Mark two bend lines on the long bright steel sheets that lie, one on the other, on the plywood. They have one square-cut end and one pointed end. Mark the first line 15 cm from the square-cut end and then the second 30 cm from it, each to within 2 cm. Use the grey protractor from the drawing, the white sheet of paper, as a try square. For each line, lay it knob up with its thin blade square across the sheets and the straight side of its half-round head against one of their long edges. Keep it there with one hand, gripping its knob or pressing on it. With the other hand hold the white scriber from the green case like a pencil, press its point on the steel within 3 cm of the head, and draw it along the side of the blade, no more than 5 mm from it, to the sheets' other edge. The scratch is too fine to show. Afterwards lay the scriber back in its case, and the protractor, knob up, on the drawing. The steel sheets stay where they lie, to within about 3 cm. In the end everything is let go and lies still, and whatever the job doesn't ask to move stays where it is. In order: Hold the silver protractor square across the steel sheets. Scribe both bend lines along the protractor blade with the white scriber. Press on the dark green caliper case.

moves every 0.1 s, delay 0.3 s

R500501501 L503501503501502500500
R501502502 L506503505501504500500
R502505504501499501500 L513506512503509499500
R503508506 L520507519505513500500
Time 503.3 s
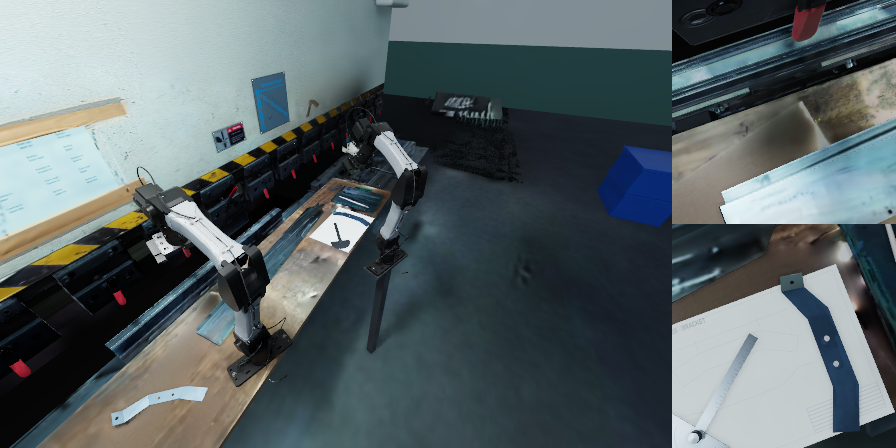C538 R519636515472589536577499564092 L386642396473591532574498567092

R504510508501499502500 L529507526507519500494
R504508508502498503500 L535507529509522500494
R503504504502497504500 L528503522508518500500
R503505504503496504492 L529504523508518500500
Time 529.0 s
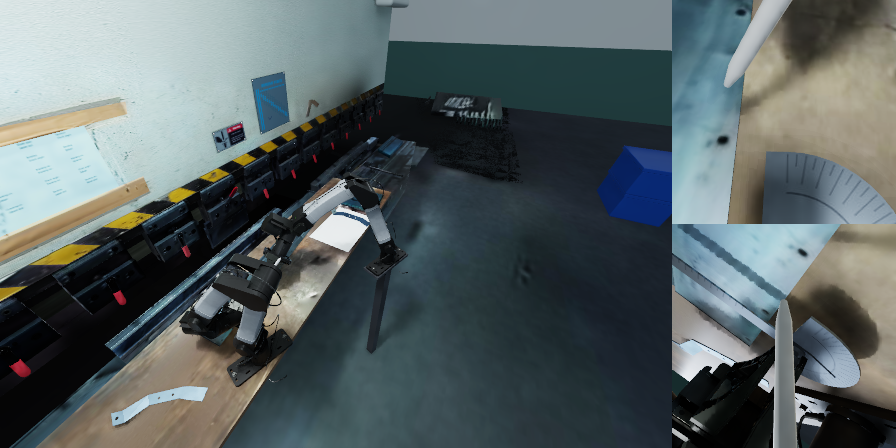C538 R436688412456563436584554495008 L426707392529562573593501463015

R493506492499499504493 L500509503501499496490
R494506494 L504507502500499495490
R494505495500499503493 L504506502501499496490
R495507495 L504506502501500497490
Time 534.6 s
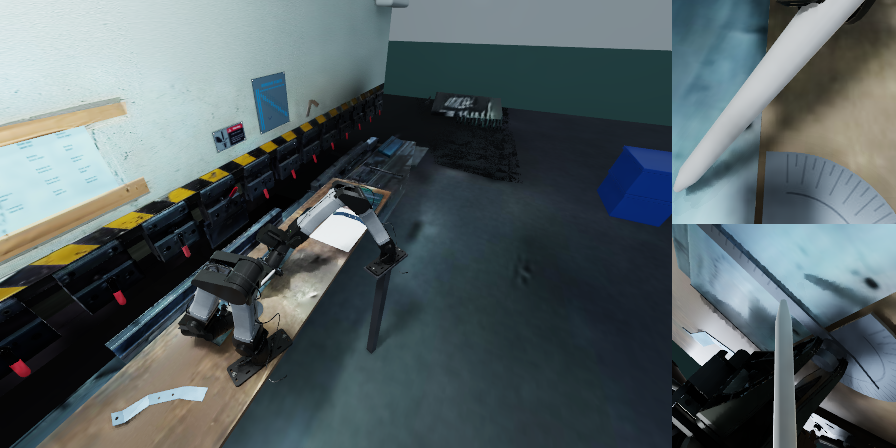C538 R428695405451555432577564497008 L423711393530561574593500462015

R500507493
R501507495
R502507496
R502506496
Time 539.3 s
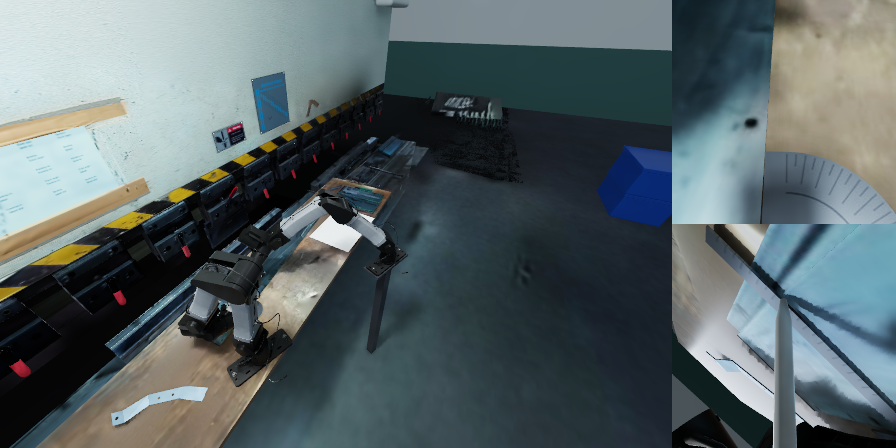C538 R409698409451554432575566498008 L423712394529561574593500463015

R492507510
R493506510
R494506509
R492505510
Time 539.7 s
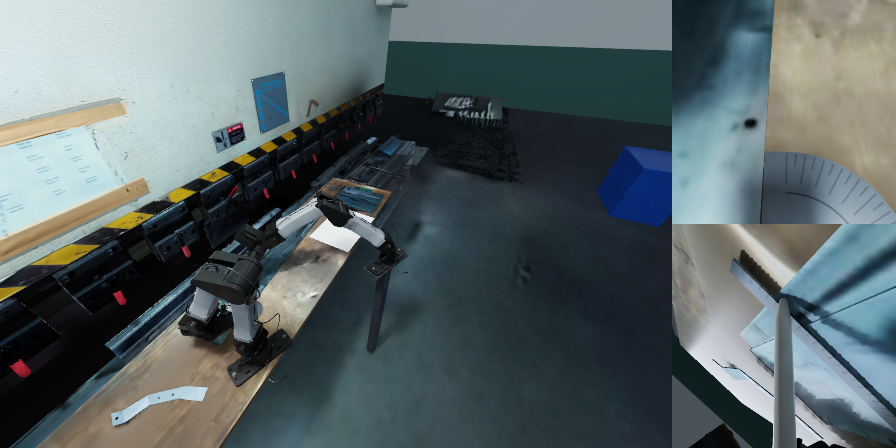C538 R405698410451554431575566498008 L423712394529561574593501463015

R494504509
R494502507
R494500505
R495501504
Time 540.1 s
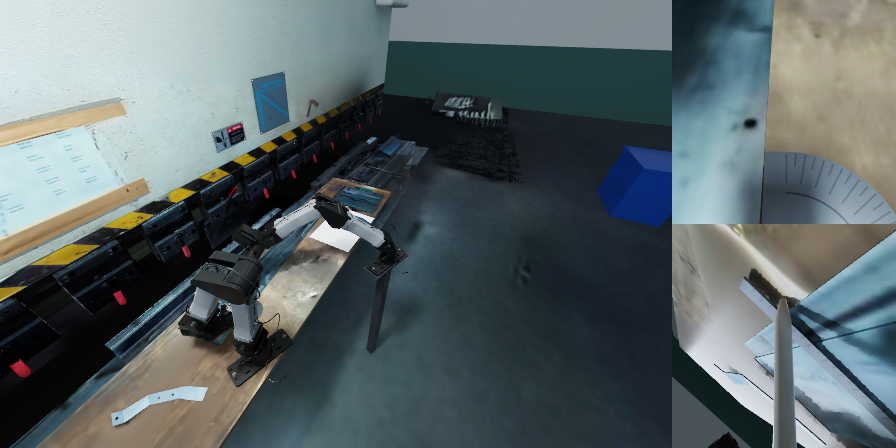C538 R404699411452554431576565498008 L423712394529561574593501463015

R497501504
R498501504
R498501504
R498501504
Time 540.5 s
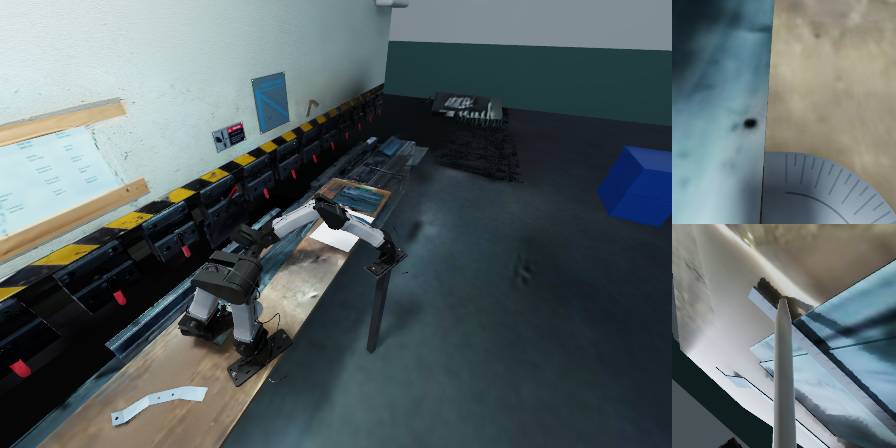C538 R403699411452555432576565498008 L423712394529561574593501463015

R498501504
R498501504
R499501504
R499501503
R500501503
R500501503
R500501503
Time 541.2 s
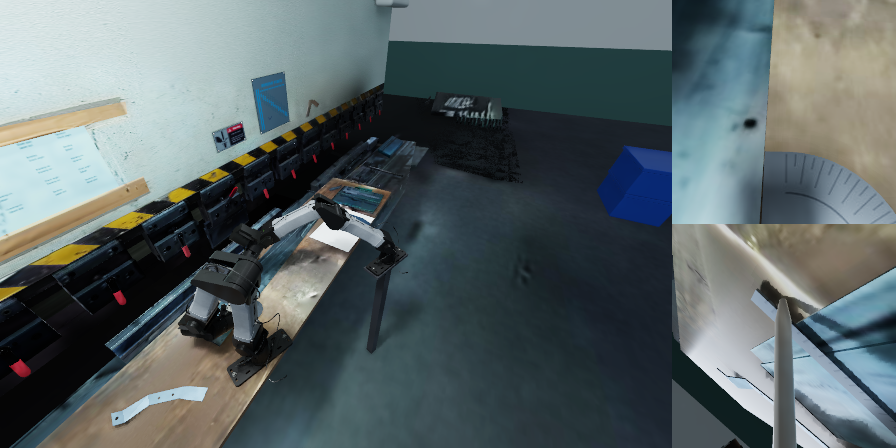C538 R402699411452555432576565498008 L423712394529561574593500463015

R500501503
R500501503
R499492503499499501493
R499483503499499503493
R501469504499499506493
R503455504498499508493
R504446504498499509493
R516442511498500509493 L499498500501500502490
R528443518498500508493 L497497500501500504490
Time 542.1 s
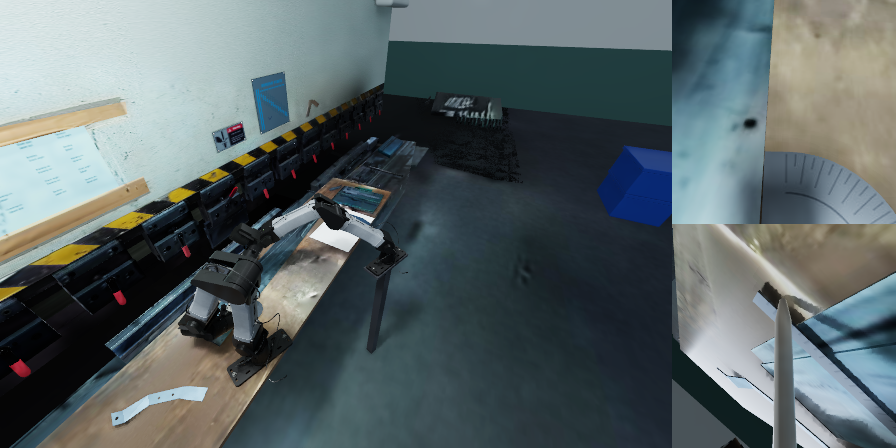C538 R402698412452555431576565499008 L423712394529561574593500463015

R532451520499500507493 L496496501501500505490
R535462522499500504493 L496490503502500506490
R539473521 L496484506503500507490
R543479520499500500493 L496479509504499507490
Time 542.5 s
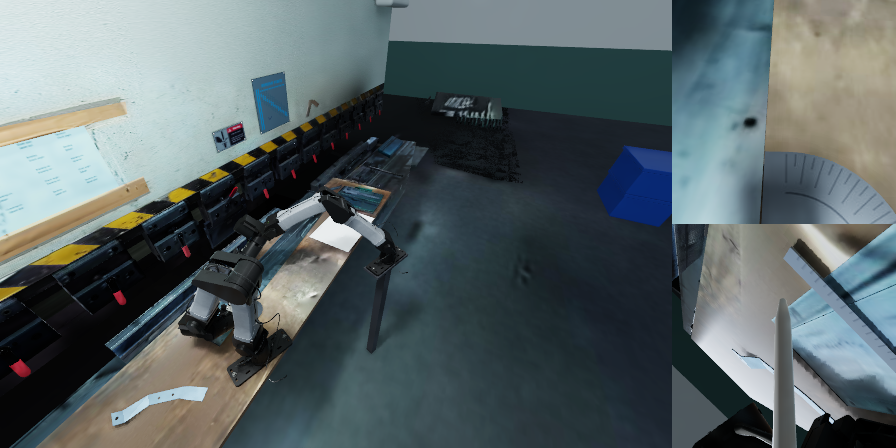C538 R408687416449552431573568497008 L423712393528562573593502462015

R532479514 L496482509505498504490
R532478513499500502493 L500479512505498500490
R538480514499500501493 L504475516504498498490
R544482518499500499493 L506469520504498498490
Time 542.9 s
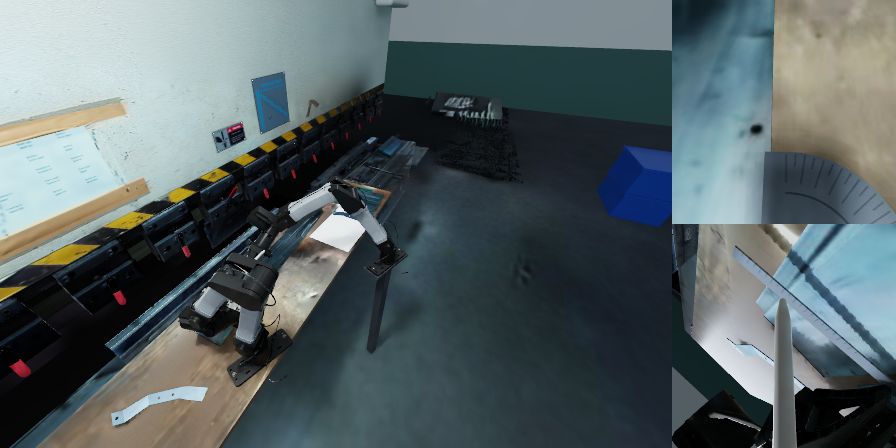C538 R418685423449553432575566496008 L422708394523565573591511461015

R533480514 L502474516504496497490
R534481514499500501493 L503480518504495495490
R539486514499500500493 L506483522503496495490
R546488517499501498493 L511484525503496494490
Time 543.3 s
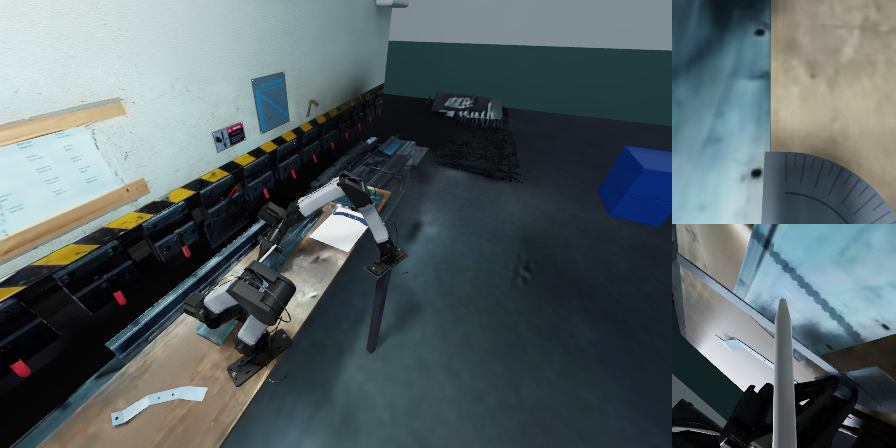C538 R428684429450555433577564495008 L425704398524565572591512459015

R535486513 L510489516502495492490
R535486513499500501493 L511494515500495490490
R539489514499500499493 L512495519501496492490
R546491517499500498493 L515494523501497493490
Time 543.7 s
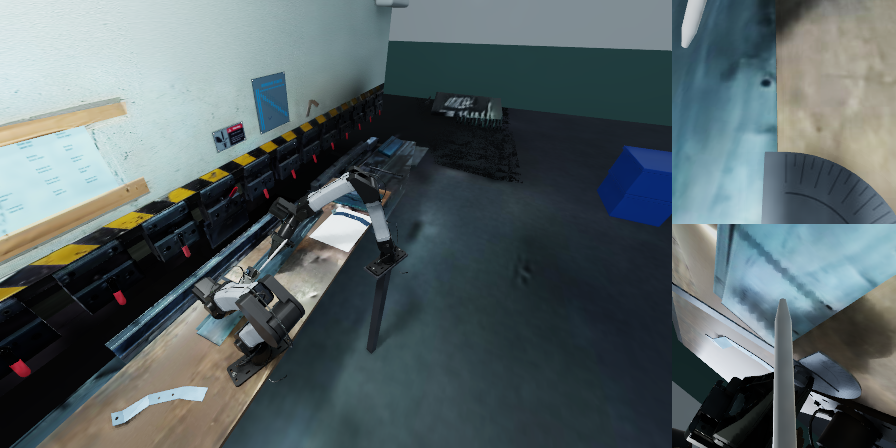C538 R439683434451557434579561493008 L428701404524564573591513459015

R534489512 L511494516500495492490
R534489511500499501493 L511495516499495492490
R540492512500499499493 L512495520500495493490
R545494516499500498493 L515495523501496494490
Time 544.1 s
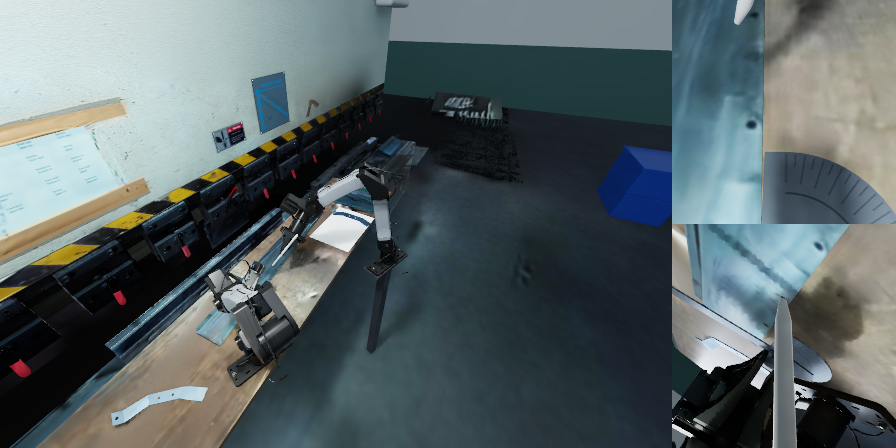C538 R449683440452558435581557491008 L433701410526563573591510459015

R530495513 L516499525499495492490
R516498507500499502493 L516502526498495492490
R510500501 L511501519498495493490
R502503498 L504504514498495495490
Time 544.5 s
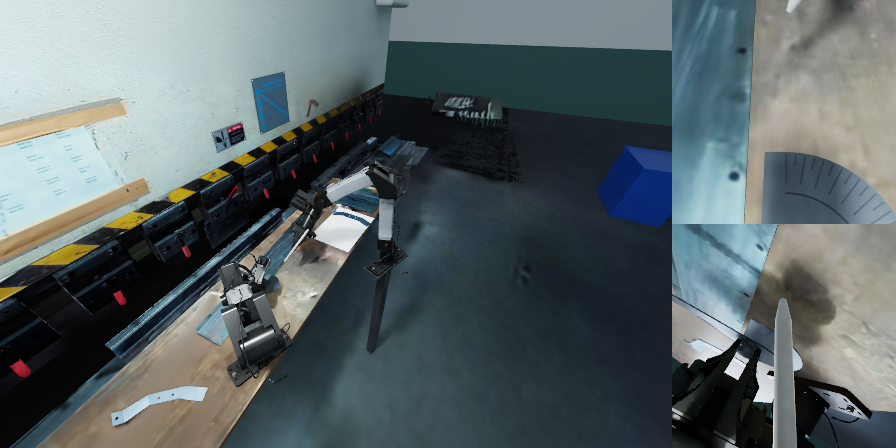C538 R459683445453560435584554490008 L438700417527562574591508459015

R496504497 L500503513500496497490
R491506496 L500505512501497497490
R489504495 L501503510502499497490
R488498496 L502502508
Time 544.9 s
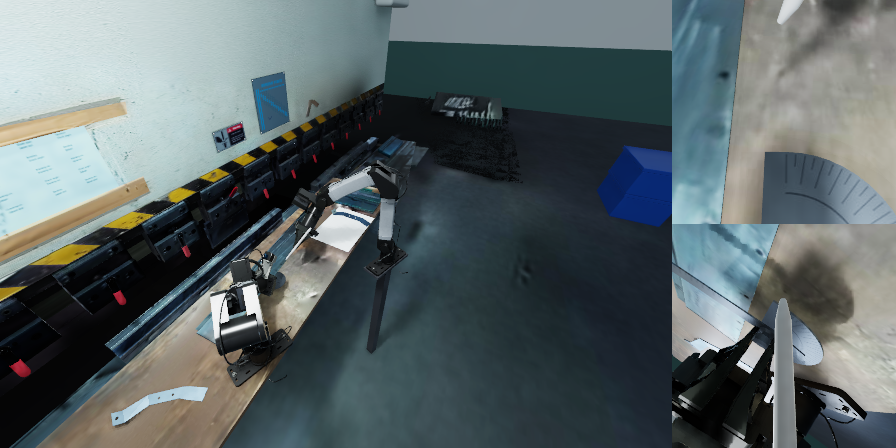C538 R459684446454561435583554491008 L441703422527563572592504462015

R490494495 L502499507
R491494494 L502499506
R491495494 L501499507
R490495495 L501500506
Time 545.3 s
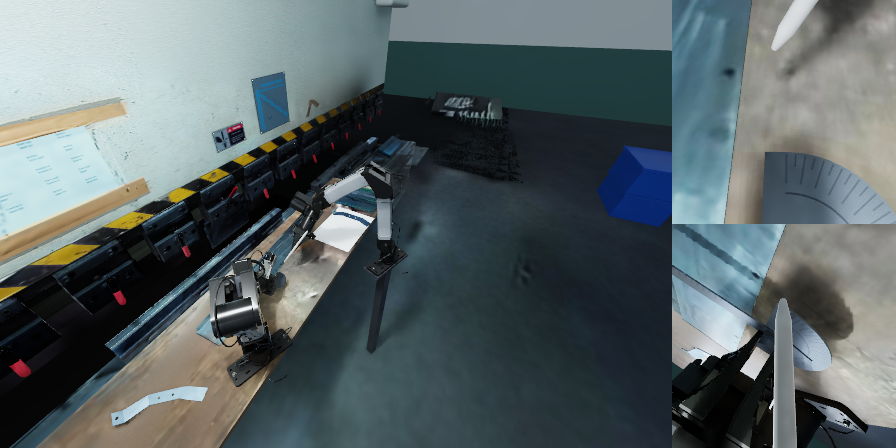C538 R456687446454561435584553491008 L441706424527563572593502463015

R490496495 L501500506
R493495496 L501497505
R496494496 L502495505
R497493496 L502493505
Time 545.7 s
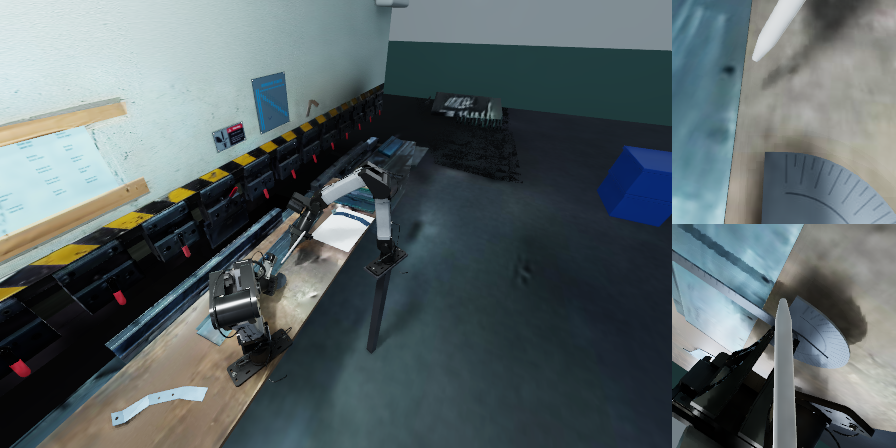C538 R453688446454561435584554491008 L441708425527563573593502464015

R497493496 L501494504
R498493496 L501493504
R498494496 L501493504
R498494496 L501493505
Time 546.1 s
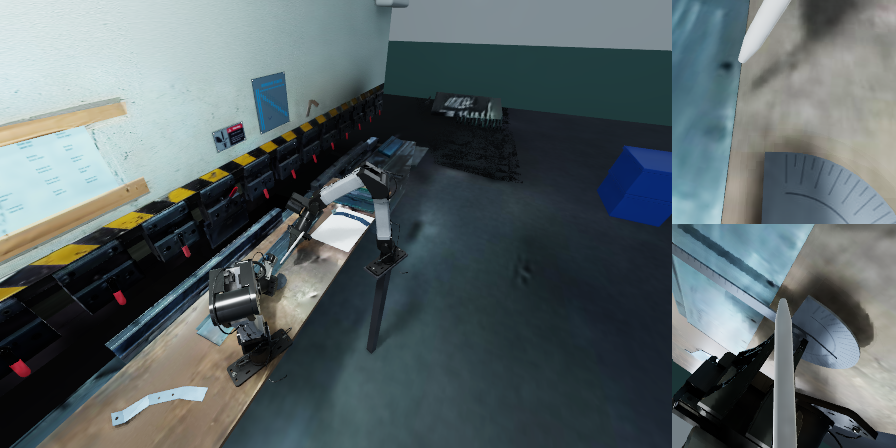C538 R453688446454560435584554491008 L441708425527564572593502464015

R498493496 L501493505
R498494496 L501493505
R498494496 L501493505
R498494496 L501493505
R498494496 L501494504
R498494496 L501495503
R498494497 L501496502
R499495499 L501496502
R499495500 L502496502
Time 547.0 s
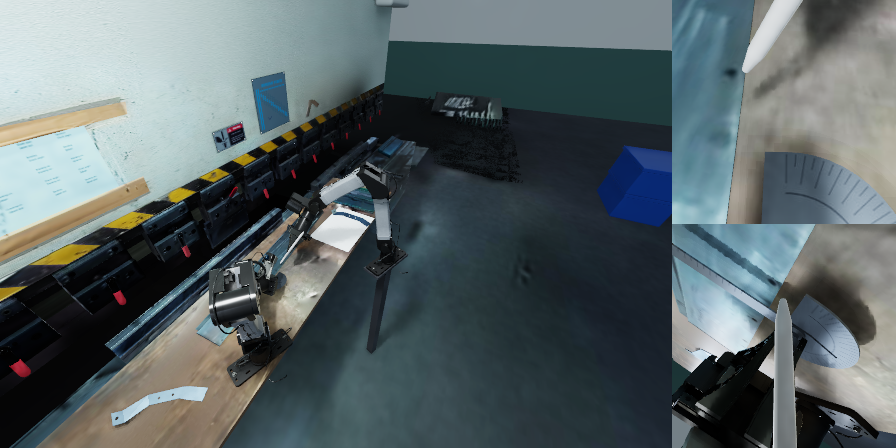C538 R453688445454560434584554491008 L441708425527563573593502464015

R499495500 L502496502
R499495500 L501496502
R500496500 L501496502
R500496500 L502496502
R500496500 L502496502
R500496500 L501496502
R500496500 L501496502
R500496500 L502496502
R500496500 L502496502
R500496500 L501496502
R497499498 L499499502
R493502496500499503493 L498502502
R489507493500498504493 L496506502
R488513492500497503493 L494508500
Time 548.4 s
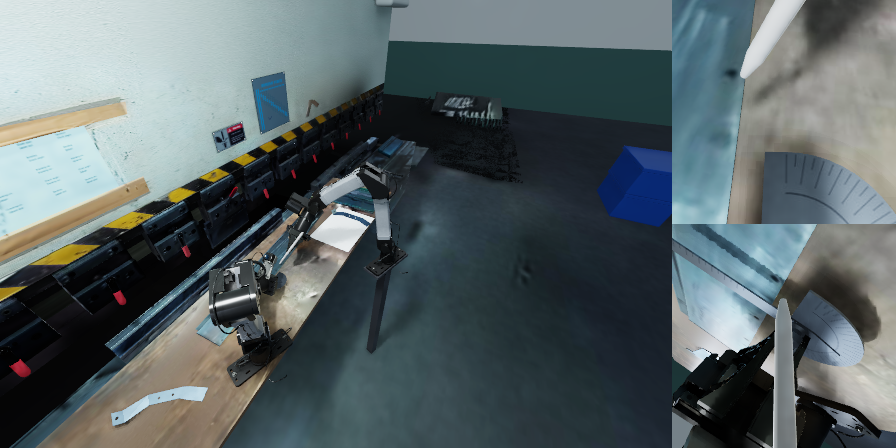C538 R452687445454560435584554491008 L441708426527562573593502464015

R493517493 L496507499
R495521494500498498493 L498505499501503499490
R494519495 L498503499501503499490
R495519495500498499493 L498503499501503499490
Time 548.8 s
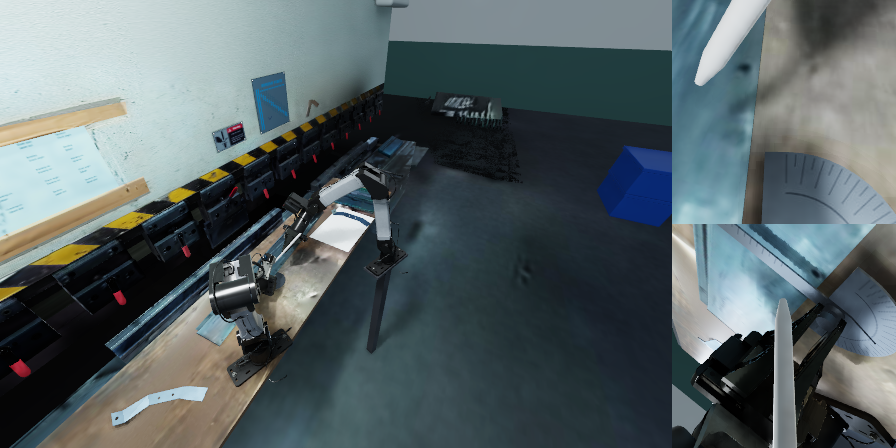C538 R448687442451557434579560493008 L439710426527562573594501465015

R496521496 L498501501502503499490
R498518498500499497493 L498501500502503499490
R498517498 L499501500
R497517497500499498493 L499502499
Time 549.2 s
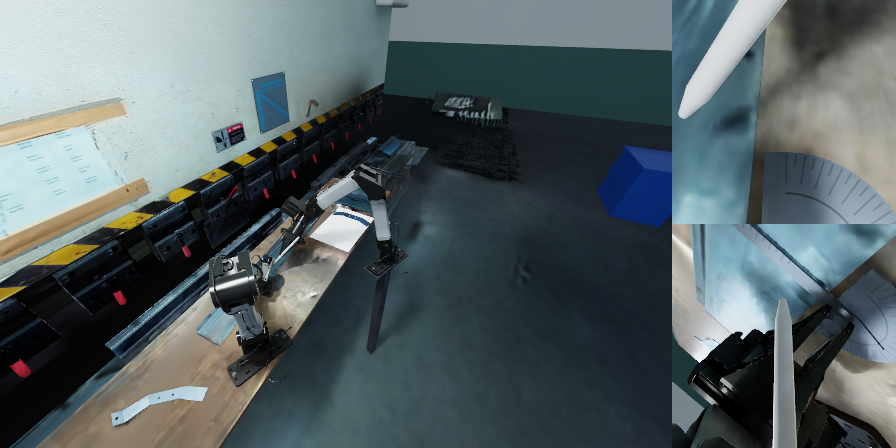C538 R445689441451556434578563495008 L438711426528562573593500464015

R496518497 L498502499
R498517497 L498502499
R500515499 L498502499
R500513500 L498502499
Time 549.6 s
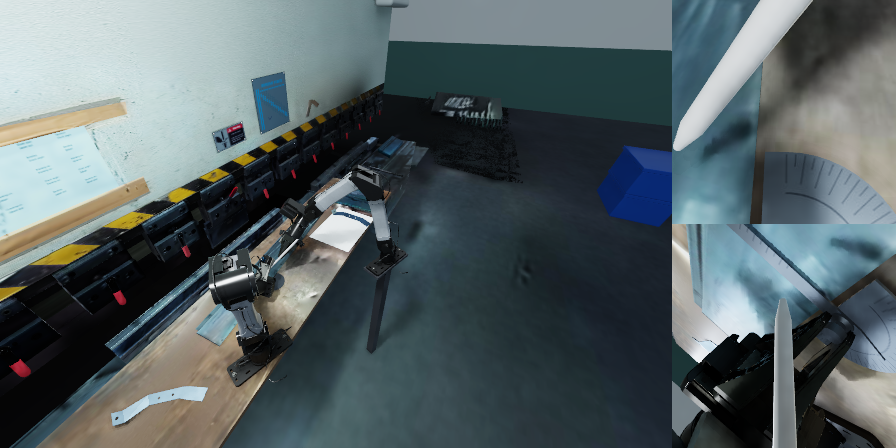C538 R444690440451556433577564496008 L438711427530560574593500462015

R500512500 L498502499
R500512500 L498502499
R500512500 L498502499
R500512500 L498502499
R500512500 L499502499
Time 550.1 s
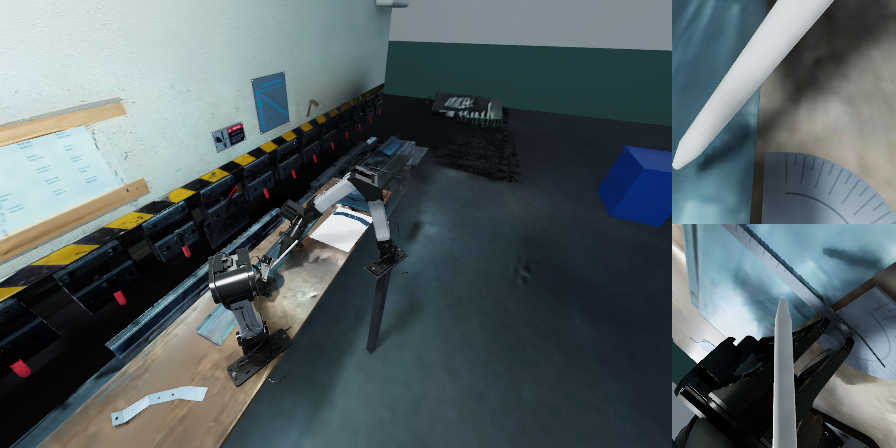C538 R444691439451556433577563496008 L438711427530560574592500462015

R501510500 L499502500
R501506500 L498502500
R500502500 L499502500
L499502500
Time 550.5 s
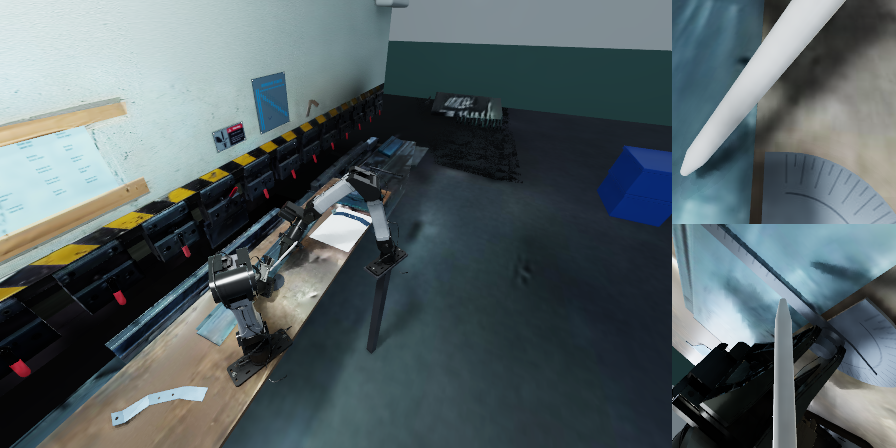C538 R444694439452557433579562496008 L438711427531560574592500461015

R501502500 L498501500
R501502500 L498501500
R501502500 L499501500
R501502500
R501502500 L498502500
R501502500 L499501500
R501502500
L498501500
L498501500
L499501500
L496501500
L494501500499498500490
L495501500
L496501500
L496501501
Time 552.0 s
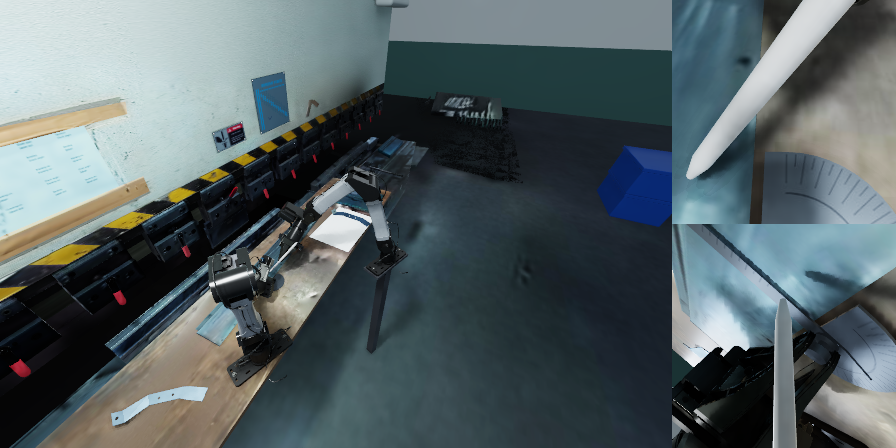C538 R444694439452557433579561496008 L438711426531559574592500461015

L496501501
L496501501
L496501501
L496501501
L496501501
L497501500
L497500500
L498500500
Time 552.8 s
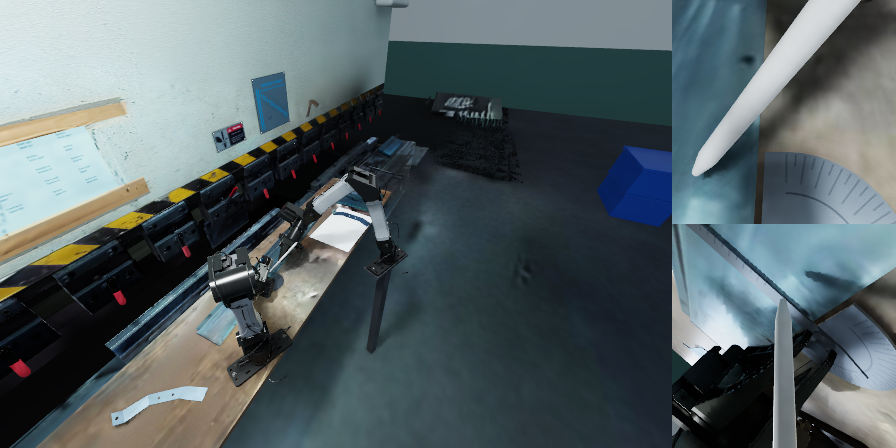C538 R444694439452557433579561496008 L437711427531559574592500461015

L498500500
hold
hold
hold
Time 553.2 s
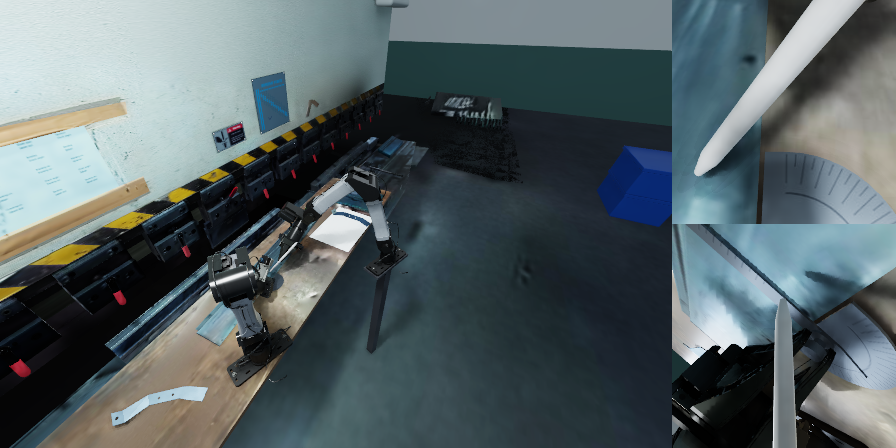C538 R444694439452557433579561496008 L437712427531560574592500461015

R498503496500499501493 L499500500
R496505493500498502493 L500500500501500501490
R497505492
R499505492
R498504492500498501493
R498504493
R499507494
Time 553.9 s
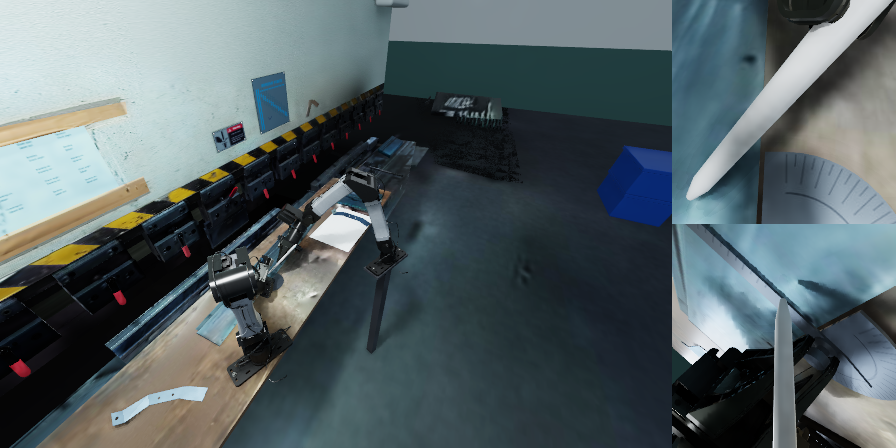C538 R442695438452556432578563497008 L437712427531560574592500461015

R499506495
R500505496500499500493
R501506497 L502501499
R502506498 L502501499
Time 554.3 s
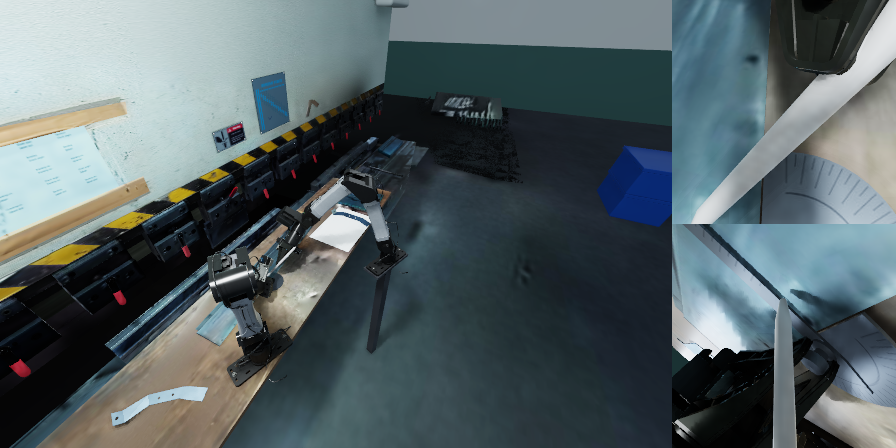C538 R441697436453555432577564498008 L437711427531560574592501461015

R502504499 L502501499
R502505499 L502501499
R502504499 L502501499
R503504499 L502501499
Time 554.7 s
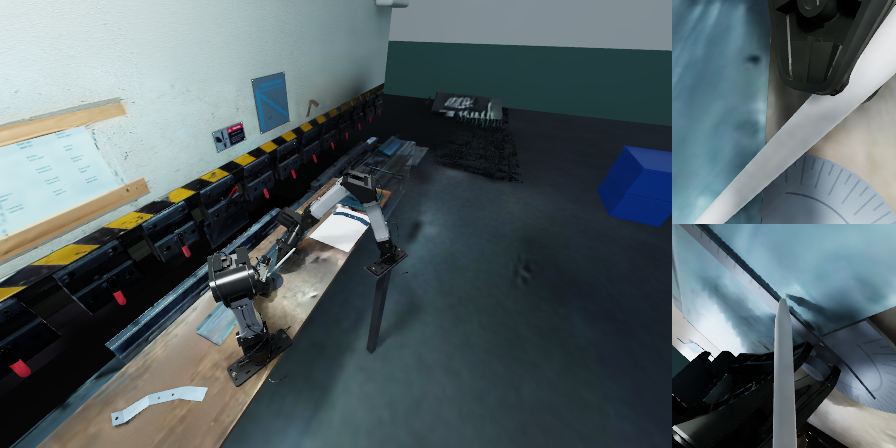C538 R441697436453555431577564499008 L437712427530559574592501461015

R503504499 L502501499
R503504499
R503504499
R503504499
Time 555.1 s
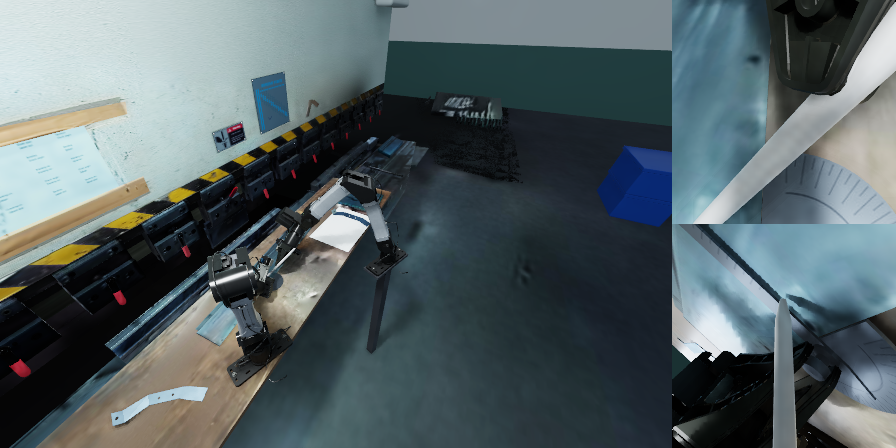C538 R441697436453555431577564499008 L437712427530559575592501461015

R502504499
R502504499
R502504499
R502504499
R502504499
R502504498
R501505497
R500506498
R498506500
R495507504500501497493
R491507507500501497493
R486507509501502497493
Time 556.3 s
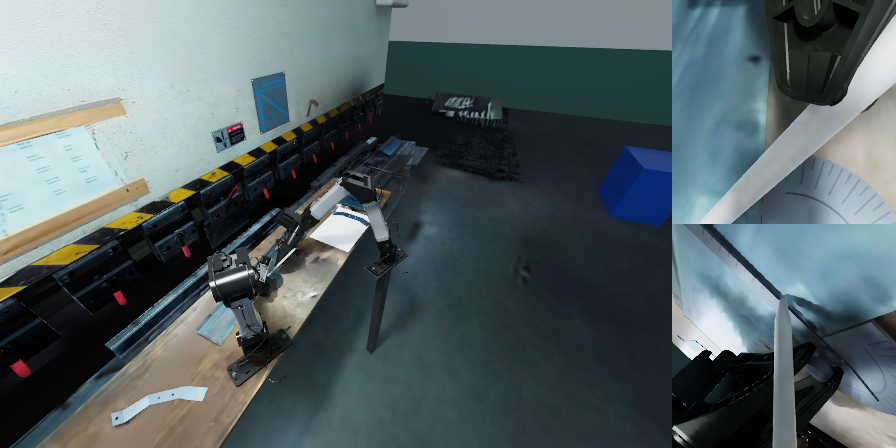C538 R441698435453555431576565499008 L437712427530559575592501462015

R483507509
R481507510503502499493
R480507510503502500493
R480508511504502500493
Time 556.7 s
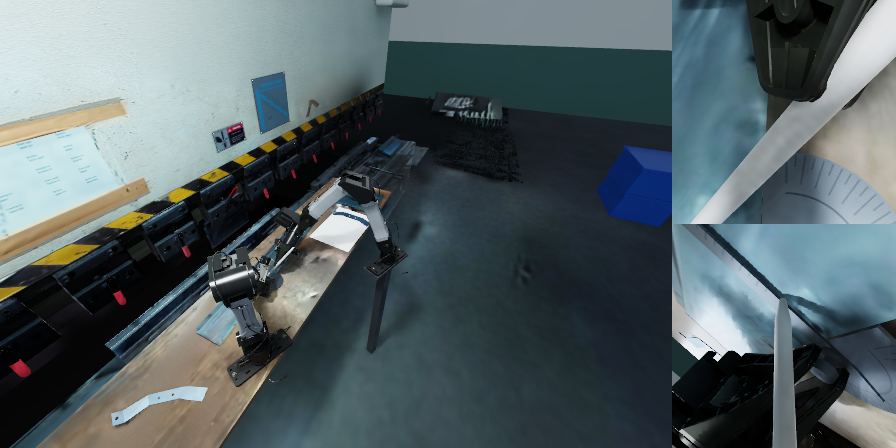C538 R439698436454554429577563498008 L437712427530559575592501462015

R480508512504502499493
R480508512504502499493
R480508513504502500493
R480508513504502500493
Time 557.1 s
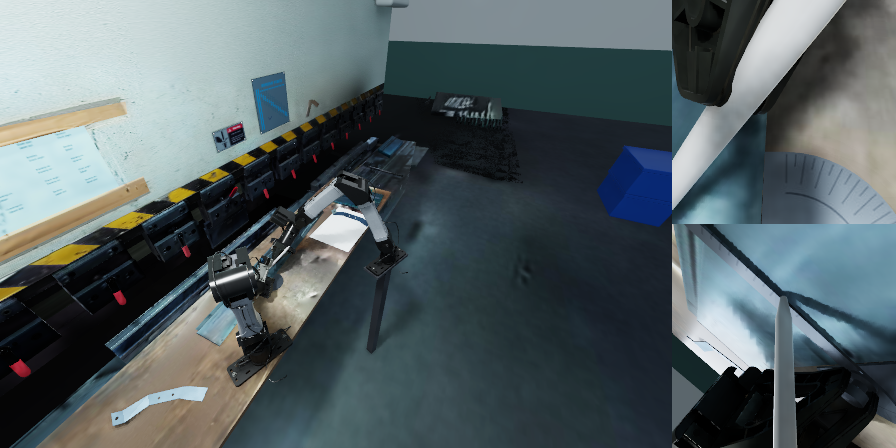C538 R434697437454553429577563497008 L437712427530559575592501462015

R480508513504502499493
R480508513504502499493
R480508513504502499493
R481509513504503499493
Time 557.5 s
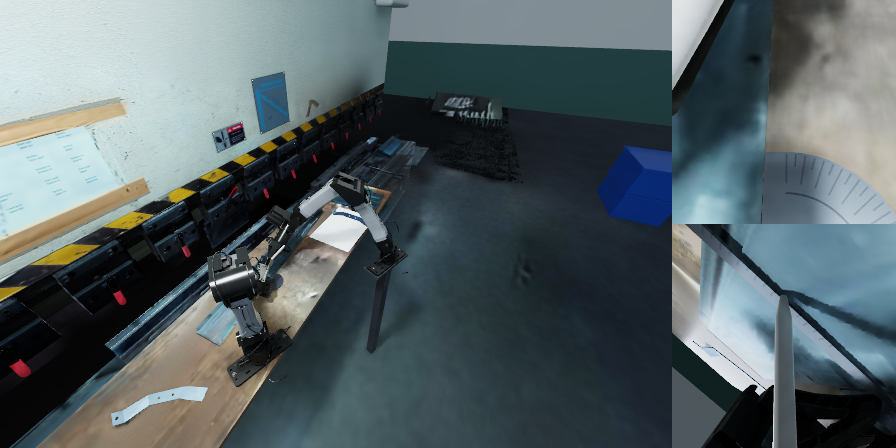C538 R430697439455553428577563498008 L437712427530559575592501462015

R481509514504503500493
R481509514504503500493
R481509514504503499493
R485507513504503499493
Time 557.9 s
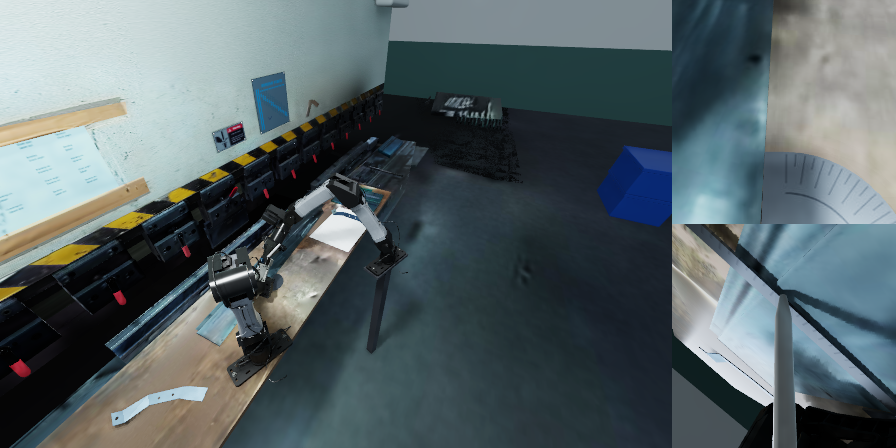C538 R425698441455553428577563498008 L437712427530559575593501462015

R486506513504503499493
R487506512503502499493
R485506513503502500493
R488506511503502500493
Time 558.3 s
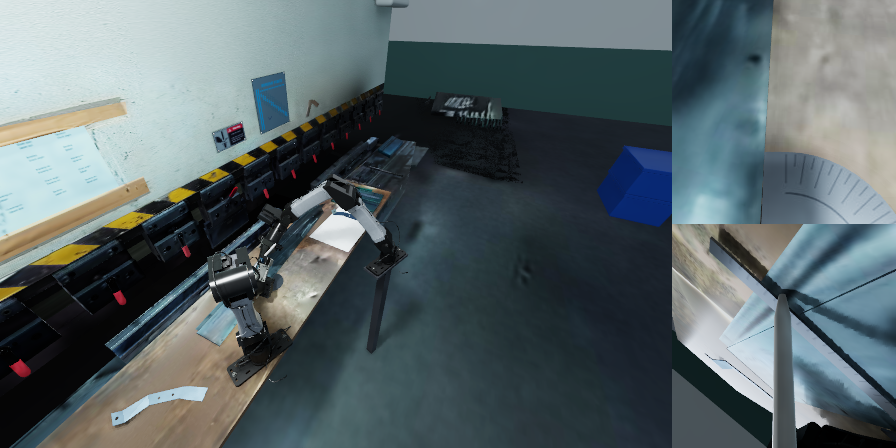C538 R422698442455553429578563498008 L437712427530559575592501462015

R489505509504502500493
R488504507504502500493
R488503507504502500493
R491502506503502500493
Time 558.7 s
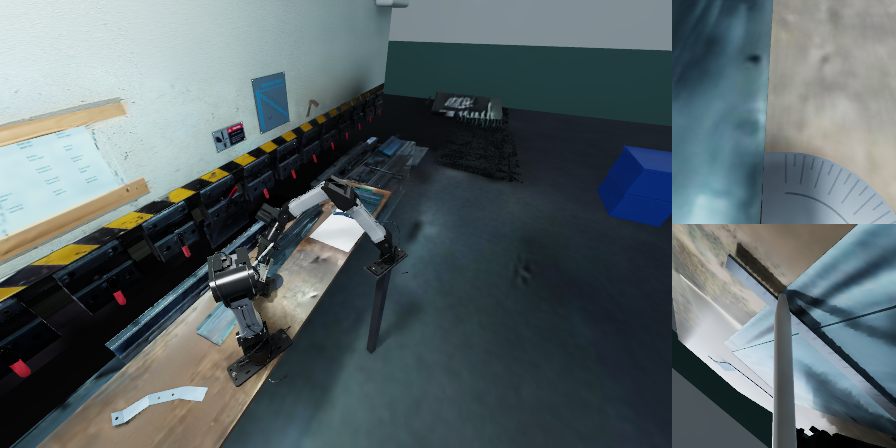C538 R419698443455553428578563498008 L437712427530559575592501462015

R493501506503502500493
R493501506503501500493
R493501506503501500493
R494501506503502501493
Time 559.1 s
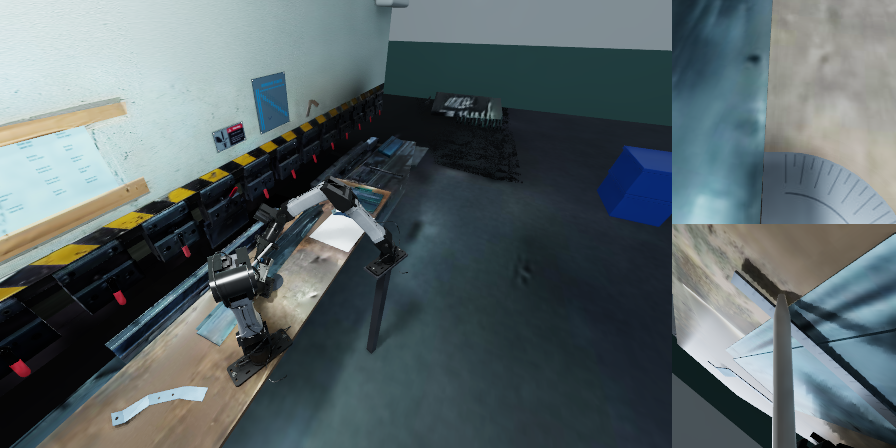C538 R418698443455554429578563498008 L437712427530559575592501462015

R494501506502502501493
R495502505502502500493
R495501505
R495501505
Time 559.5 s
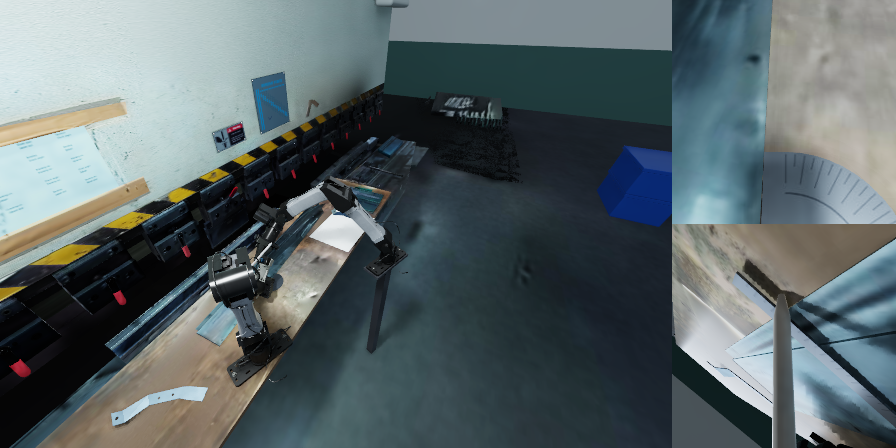C538 R418698444455554429578563499008 L437712427530559575592501462015

R495501505
R495501505
R495501505
R495501505
R496501505
R498501504
R499501503
R499501503
R499501503
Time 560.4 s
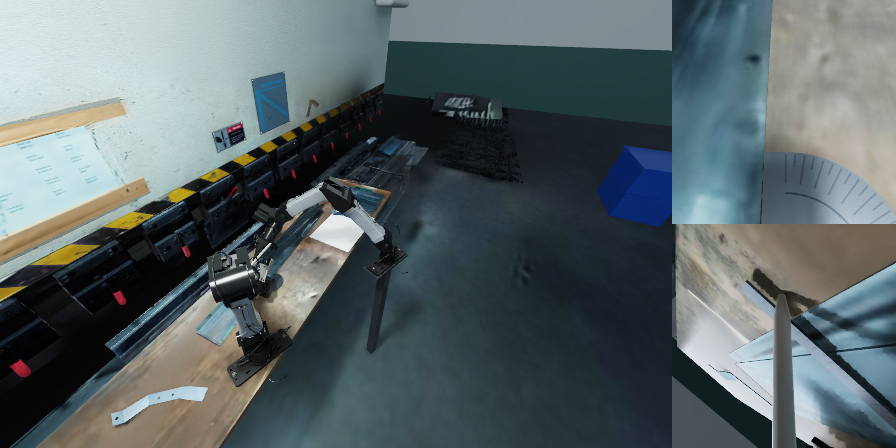C538 R417699444455555430578563499008 L437712427530559575592501462015

R499501503
R499501503
R499501503
R499501503
R500501503
R500501502
hold
R500492501501500502493
R499484501501500503493
R501470503502500506493 L499499501
R503455506502500509493 L499497501
R504445506502500511493 L499496502
R513441515504499512493 L498490504504500501490
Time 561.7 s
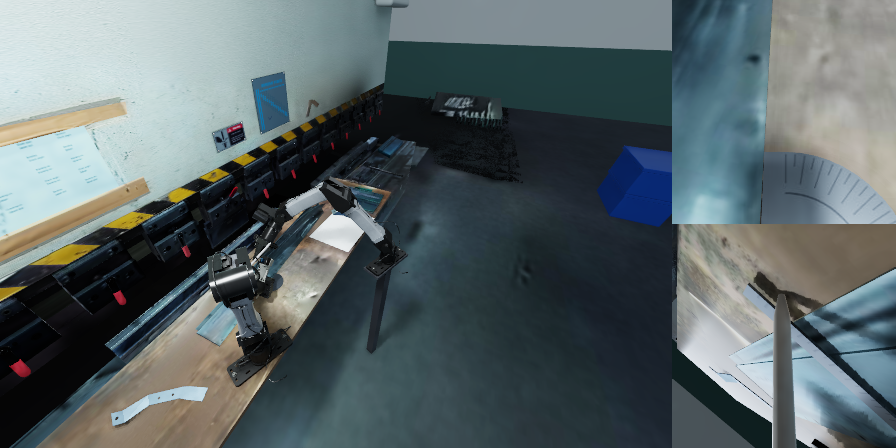C538 R416698444455555430578563499008 L437712427530559575592501462015

R522440522506498512493 L498484505506500502490
R526446526506497512493 L498481506507500503490
R528458528509496512493 L499473508508500504490
R531470528512495511493 L501464511510500504490
